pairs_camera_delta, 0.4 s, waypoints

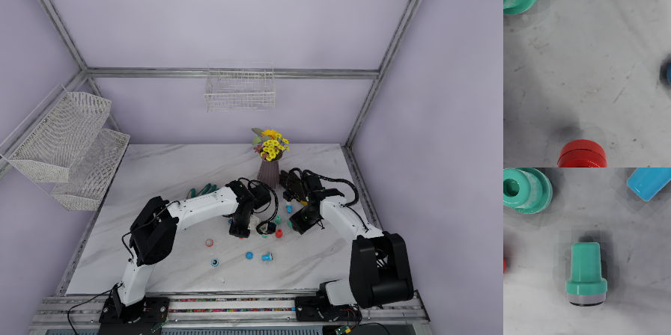R 178 208 861, -14 50 86, 80 -45 39, 50. L -35 233 848, -2 64 77, -20 75 -63, 17. Camera 866, 1 -64 -77

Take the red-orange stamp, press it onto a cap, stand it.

R: position x=+0 y=+0 z=+0 rotation rx=+0.1 ry=+0.1 rz=+0.0 grip=+1 | L: position x=+17 y=-13 z=-26 rotation rx=+0.6 ry=-29.2 rz=-36.8 grip=-17
